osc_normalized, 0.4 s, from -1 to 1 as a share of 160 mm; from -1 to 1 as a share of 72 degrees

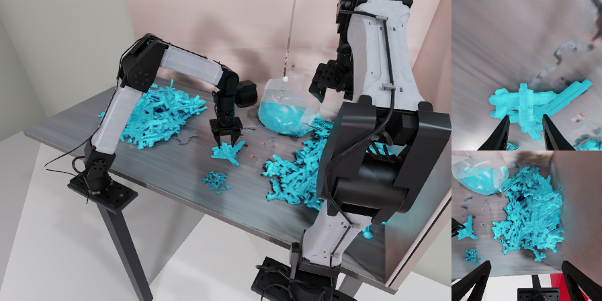R 280 -258 317, 50 -1 -87, -3 -100 -1, 95. L 347 79 35, -1 -1 -100, 65 -76 0, 43. Camera -314 -297 602, 68 39 -62, 50 -87 0

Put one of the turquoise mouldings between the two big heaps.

[0.000, 0.000, 0.000, 0.000, 0.000, 0.000, -1.00, -0.004, 0.002, -0.005, 0.001, 0.001, 0.002, 0.09]
